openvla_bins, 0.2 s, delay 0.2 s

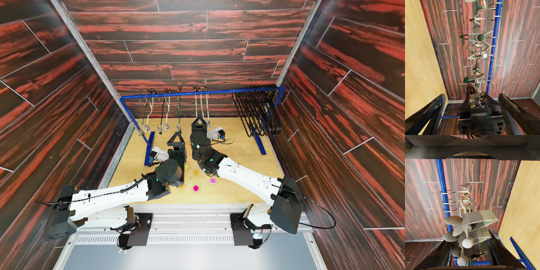R -13 -60 606, 0 -77 64, 2 64 77, 53. L -107 24 562, -7 -80 60, 3 -60 -80, 90. Camera 796, 0 -62 -79

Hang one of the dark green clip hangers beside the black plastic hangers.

128 128 128 128 128 128 119 128 128 128 128 128 128 253
